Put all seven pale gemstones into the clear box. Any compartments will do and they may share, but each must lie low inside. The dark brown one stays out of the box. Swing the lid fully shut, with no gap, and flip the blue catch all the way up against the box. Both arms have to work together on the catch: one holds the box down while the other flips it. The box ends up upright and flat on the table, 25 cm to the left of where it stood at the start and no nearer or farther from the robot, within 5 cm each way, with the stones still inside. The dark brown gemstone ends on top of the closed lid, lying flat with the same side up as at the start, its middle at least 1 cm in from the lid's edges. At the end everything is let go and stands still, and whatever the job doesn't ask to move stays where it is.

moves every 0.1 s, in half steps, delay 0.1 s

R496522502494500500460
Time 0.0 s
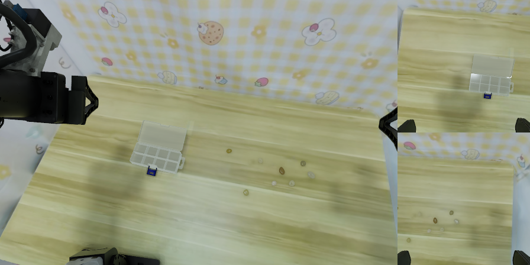C565 R575580286505587549599501488092 L438580303504588548599501489092

R492544505490502501460
R491568509484504503460
R487578511482506503477
R487582511480508503488
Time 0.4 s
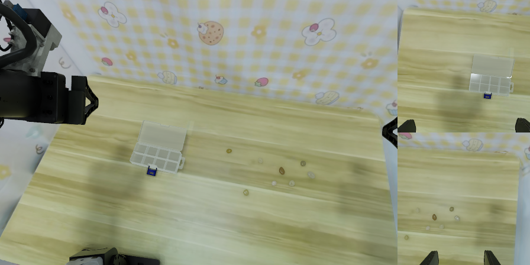C565 R574588286504590543599501489037 L438580303504588548599501489092

R491560509486508503500
R493560509486508503500
R491566511486508503500
R485582511480508503500
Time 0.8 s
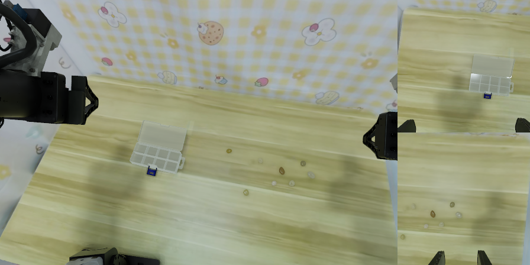C565 R572599288503594535599501487031 L438580303504588548599501489092

R488564507484508503500
R490562507484508501500 L490506499502504496460
R491566509484508501500 L478512497504506494460
R487584511480508501500 L472516498507510489477
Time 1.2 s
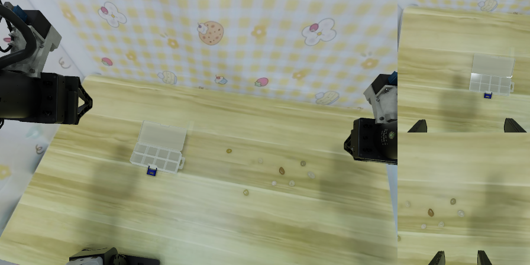C565 R570610289503596526599501486031 L437581303504588547600501490063

R490566507484508503500 L486506497509512491495
R490562505484508501500 L484506493513520487500
R489566509484508501500 L473510492517524483500
R485584511480506501500 L459516493521526479500
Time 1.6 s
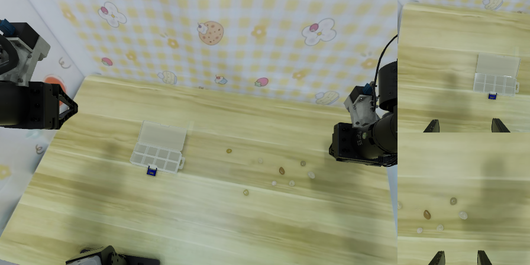C565 R568621290502599517599501484031 L430585302509587548599496490049

R488566505484506503500 L482508497519528483500
R490560503484508501500 L488506501521530485500
R490554507486508501500 L486508503521530485500
R488560507484506501500 L476512504519526483500
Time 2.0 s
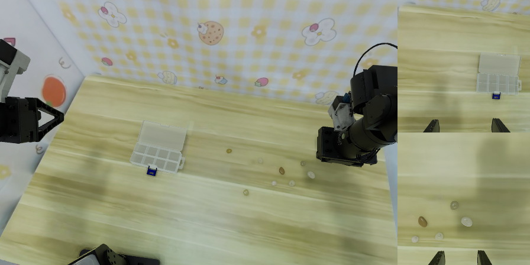C565 R566632292501600508599501483031 L423589300519583552598488483049

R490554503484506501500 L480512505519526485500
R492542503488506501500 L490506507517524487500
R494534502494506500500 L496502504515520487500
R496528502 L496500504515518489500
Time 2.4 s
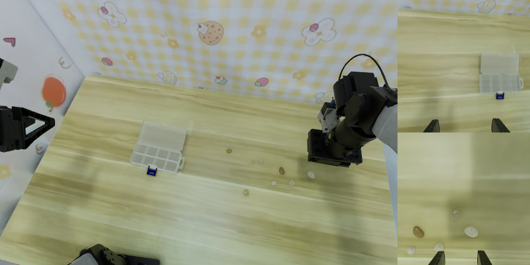C565 R565640292500600500598500481031 L417592300528579554595483475049

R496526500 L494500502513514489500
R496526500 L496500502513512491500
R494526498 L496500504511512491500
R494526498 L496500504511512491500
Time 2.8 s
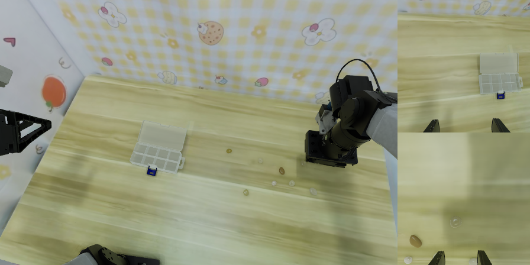C565 R565643293500600500598500481031 L415594300533576555594481471049

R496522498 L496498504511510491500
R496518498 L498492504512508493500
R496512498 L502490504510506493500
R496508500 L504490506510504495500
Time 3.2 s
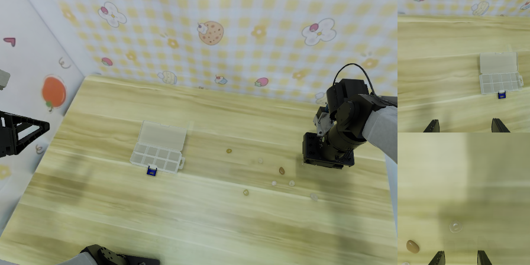C565 R565646293500600500598500481031 L414595300536575556592479468049

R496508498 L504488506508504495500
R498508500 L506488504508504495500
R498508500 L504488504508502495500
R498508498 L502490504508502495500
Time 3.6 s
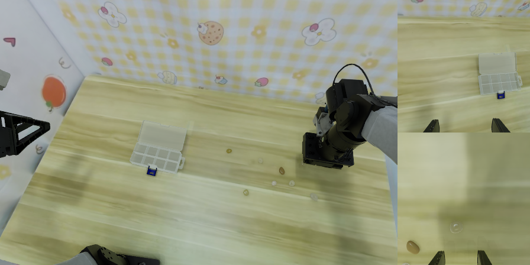C565 R565646293500600499598500480031 L414595300538574556592479466049

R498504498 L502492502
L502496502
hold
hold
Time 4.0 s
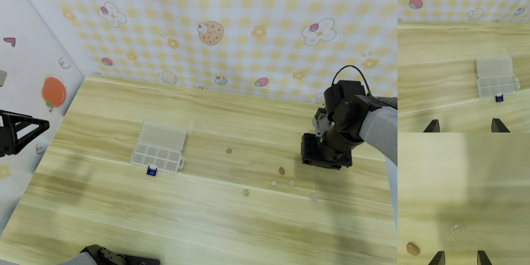C565 R564647293500600499598500479031 L415594301539571558591478465049

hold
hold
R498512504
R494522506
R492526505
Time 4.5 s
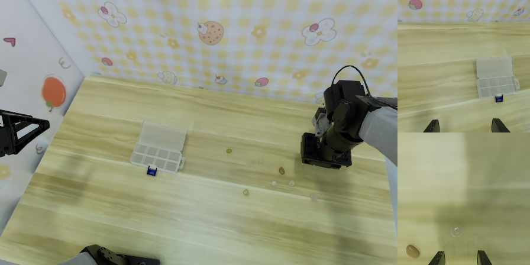C565 R564647293500600500598500479031 L415594301540571558591478465049

R494518498
R498514500
R500512500
R500516500
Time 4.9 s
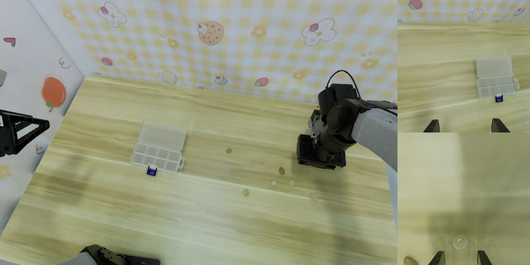C565 R563651294500600499598500480031 L415594301540571558591478465049

R498518498
R498518500
R498512500
R498506500
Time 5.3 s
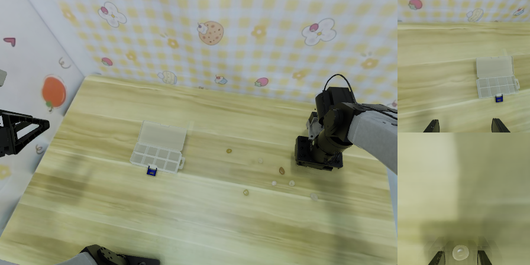C565 R563654294500600499598500480031 L415594301540571558591478465049

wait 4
R500506498
R500512498
R500510498500500500470
R500510498498500500470
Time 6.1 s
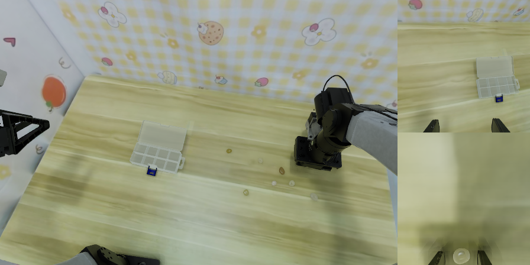C565 R563654294500600500598500479022 L415594301540571558591478465049

R499506492496498500489
R499504492496498500488
R499504492496500500488
R499482492
R497460492
R468428498500498502490
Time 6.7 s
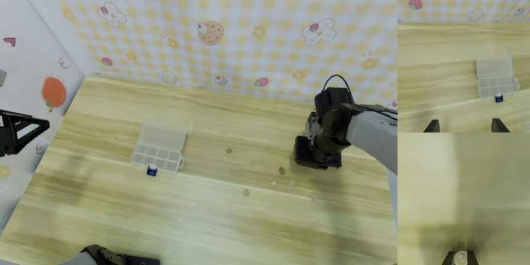C565 R563654293500600498598500479013 L415594301540571558591478465049

R439400520510498501490
R418410531518498503490
R414434534520502505490
R413458522514506507490
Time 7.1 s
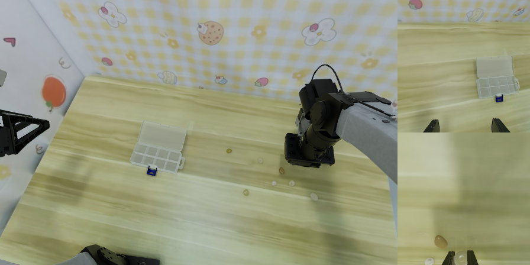C565 R553646293500600496599499484013 L415594301540571558591478465049

R439468514511506507490
R435468516511506507490
R427470519511506507490
R411470520513504507490
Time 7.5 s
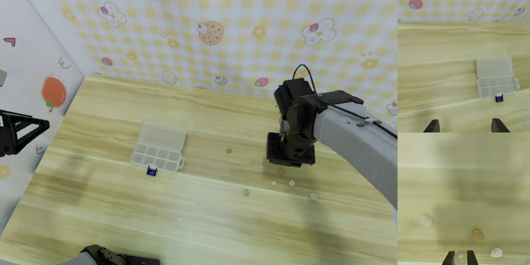C565 R542645293500600498599500484013 L415594301540571558591478465049

R431476517509506507490
R433480516507506508490
R425484519507506510490
R409484518507504510490
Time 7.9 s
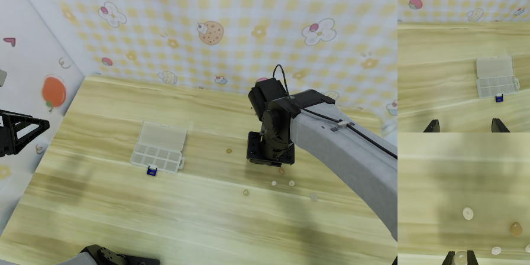C565 R530643293498600501599502485013 L415594301540571558591478465049

R429484517507504508490
R429484519507504508490
R423484519507504510490
R409484520509504509490
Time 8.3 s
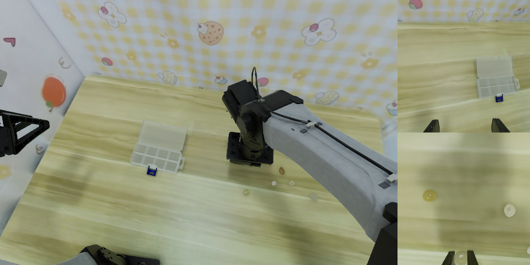C565 R519643294497600502599503485013 L415594301540571558591478465049

R429484517507504508490
R427484517507504508490
R421484519507504510490
R409484516507502510490
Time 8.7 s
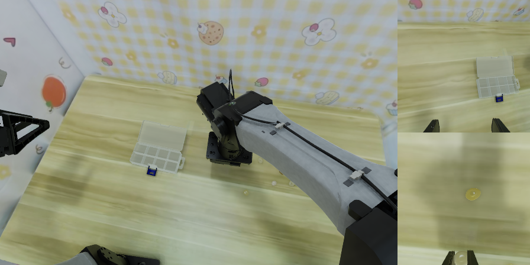C565 R507643295495600504599505486013 L415594301540571558591478465049

R429484515505504508490
R429484515505504508490
R423484515505504508490
R411486512505502508490
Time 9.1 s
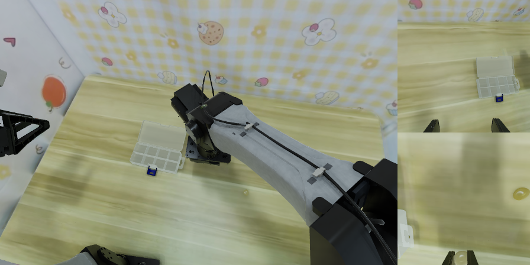C565 R495643296493600506599508487013 L415594301540571558591478465049

R432486508502502506490
R434486508502502506490
R429484511502502506490
R413486512504502506490
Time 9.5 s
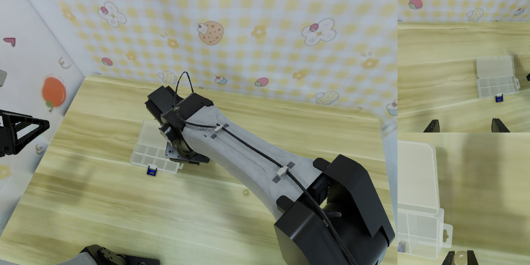C565 R482643297491599508599510488013 L415594301540571558591478465049

R432488506504502506490
R434488506504502504490
R431486513504502504490
R415484516506502506490
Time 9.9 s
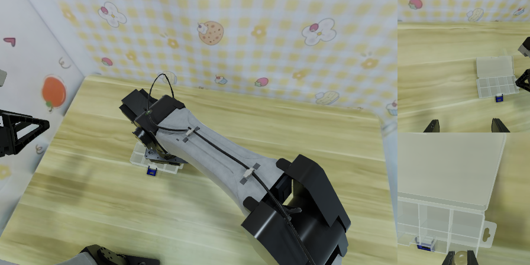C565 R470643297489599508599512489013 L415594301540571558591478465049

R434488508504502504490
R438490508504502504490
R441488512504502504490
R439488514506502506490
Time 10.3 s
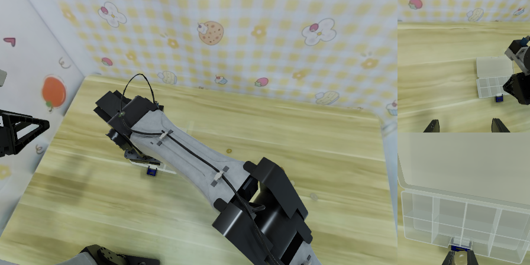C565 R458643298487599509598514489013 L415594301540571558591478465049

R447490510504500504490
R458490507
R471490510504502504490
R481496509504502504490
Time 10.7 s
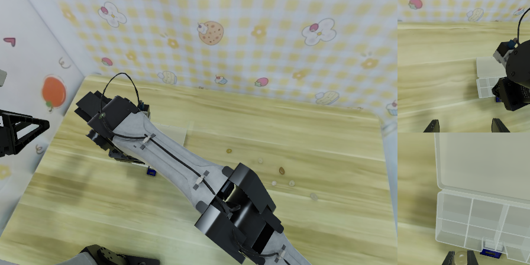C565 R450644298485598510598516490013 L415594301540571558591478465049

R488500507
R488504507
R488506507
R486506507
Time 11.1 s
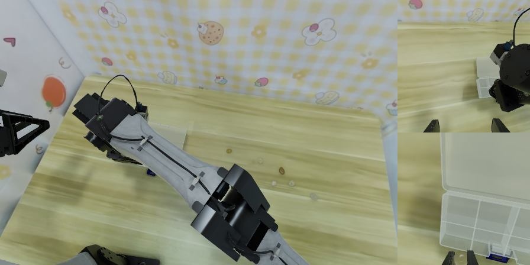C565 R448645298485598510598516489013 L415594301540571558591478465049

R485504509
R485500509
R489496509
R493492509
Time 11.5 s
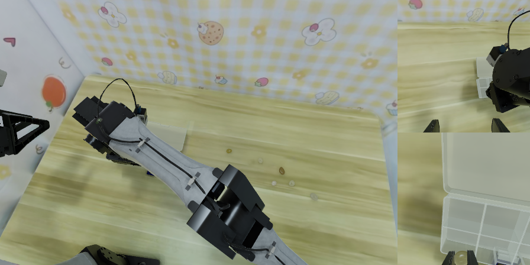C565 R447648298486598510598515489013 L415594301540571558591478465049

R495490508
R495488508
R495490508
R495490508
R496494506
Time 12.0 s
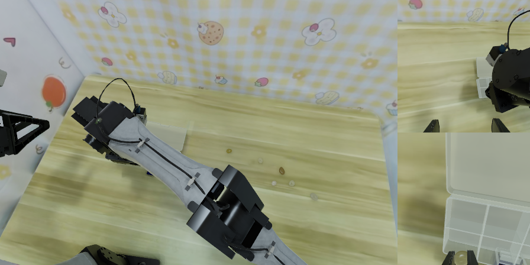C565 R446647299485598511598516490013 L415594301540571558591478465049

R498498504
hold
hold
hold
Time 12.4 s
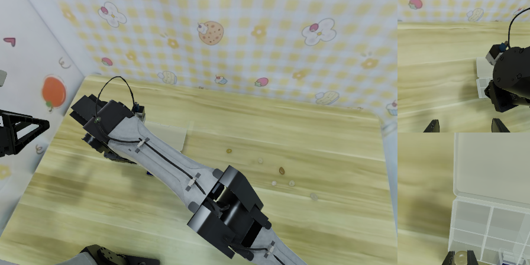C565 R446646300484598512598517490013 L415594301540571558591478465049

hold
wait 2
R502498500500500498518
R502496498500500498518
R502480500500500500514
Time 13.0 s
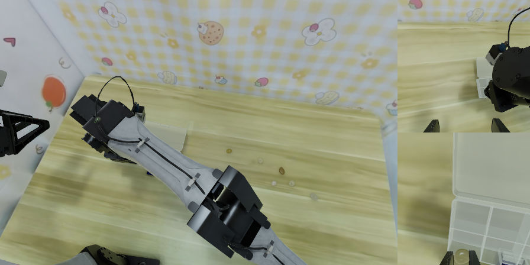C565 R446646300485598512598517490022 L415594301540571558591478465049

R500462498
R518466495500498500500
R532484492500496500500
R565490478498494496500
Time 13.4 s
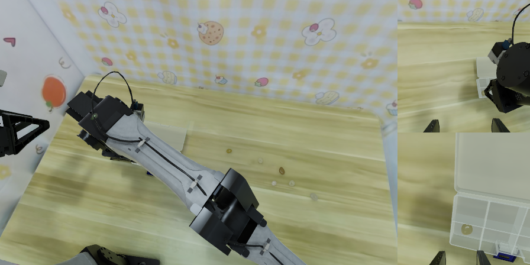C565 R447645299487599511598514489029 L415594301540571558591478465049

R577462475500490500500
R583440480504488504500
R587448482502488504500
R587460478500486502500
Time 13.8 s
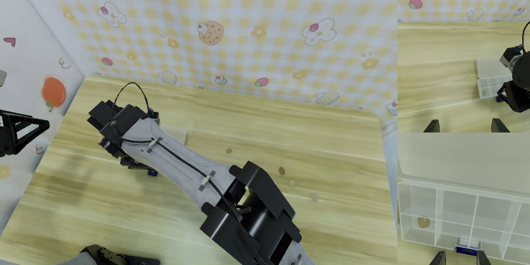C565 R459646294491599508599510492029 L415594301540571558591478465049

R586468474500486500500
R582470473500486502500
R582468473500484502500
R582468473500484502500
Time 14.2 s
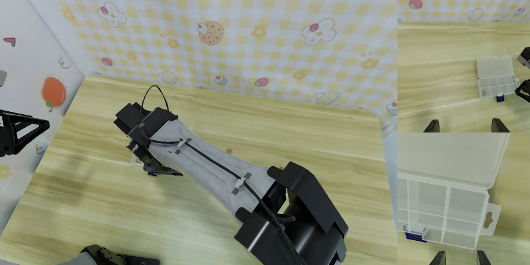C565 R474646290495600505600506495029 L415594301540571558591478465049

R582470474500484504500
R582474473500484504500
R582476473500484504500
R582478471500484502500
